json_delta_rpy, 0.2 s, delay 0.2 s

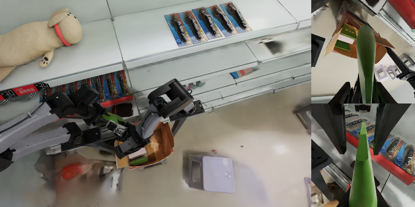R 15 90 61, 79 49 -37, 59 -76 26, 28. L 45 136 107, -10 -36 -93, 57 -79 24, 40. Camera -233 -52 816, 37 -10 -92, -27 -96 0

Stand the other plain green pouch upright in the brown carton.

{"right": {"grip": 0.00}, "left": {"position": {"x": -0.2, "y": 0.5, "z": 0.1}, "rotation": {"roll": 0.0, "pitch": -0.3, "yaw": 0.0}, "grip": 0.34}}
